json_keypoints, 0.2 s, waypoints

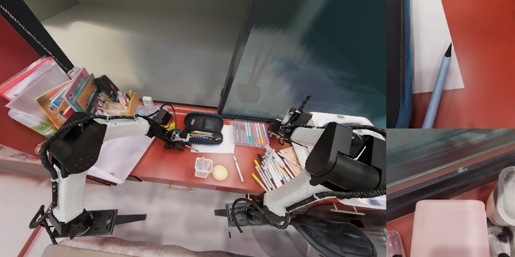R 393 -578 63, 62 -37 -69, -51 -86 0, 68. L 308 -44 20, -24 -73 -64, -96 27 5, 29. Camera 17 -62 637, 55 -6 -83, -5 -100 4
{"right": {"points": [317.7, -533.0, 145.1, 415.2, -539.9, 62.7, 369.8, -615.7, 62.7]}, "left": {"points": [336.5, 44.3, 96.5, 283.8, -36.8, 21.3, 331.2, -50.3, 18.8]}}

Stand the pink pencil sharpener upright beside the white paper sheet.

{"right": {"points": [319.2, -532.6, 145.6, 416.7, -541.5, 63.5, 370.9, -616.3, 64.0]}, "left": {"points": [333.3, 40.8, 88.1, 283.4, -40.0, 10.6, 331.9, -53.3, 9.6]}}
